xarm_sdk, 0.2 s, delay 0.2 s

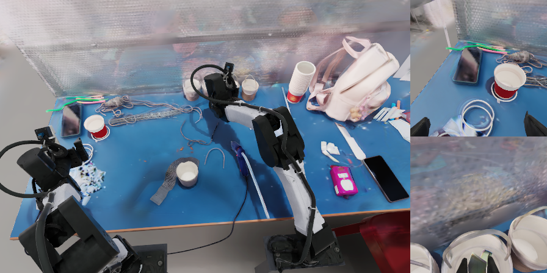R 621 -101 92, 86 -37 -36, -39 -92 2, 16. L 339 461 154, 90 25 -37, 27 -96 1, 88. Camera -95 36 828, 54 -2 -84, -7 -100 -1
right.set_servo_cartesian([621.0, -100.9, 91.6, 177.4, -68.9, -20.7])
right.set_gripper_position(150)
left.set_servo_cartesian([339.3, 461.3, 153.5, 178.8, -68.4, 16.7])
left.set_gripper_position(815)

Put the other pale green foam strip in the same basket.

right.set_servo_cartesian([620.7, -100.8, 91.1, 177.2, -68.7, -20.4])
right.set_gripper_position(274)
left.set_servo_cartesian([339.4, 461.1, 153.8, 178.8, -68.3, 16.7])
left.set_gripper_position(809)
